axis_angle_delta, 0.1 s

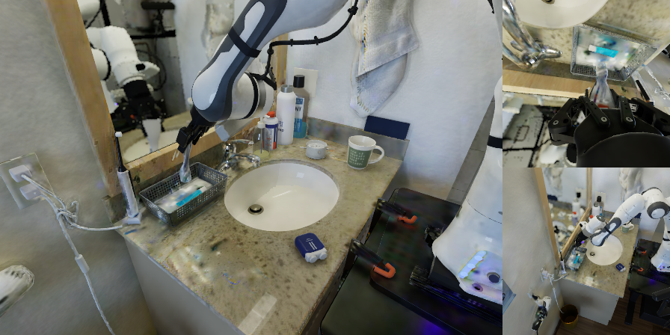R 704 152 175, 55 13 -82, -23 97 0, 55. Camera 116 584 516, 54 -67 -51, -78 -63 -1

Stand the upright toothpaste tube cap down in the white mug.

position: -0.2 0.0 0.1; rotation: -0.84 -0.54 0.02 0.2; gripper: 1.5
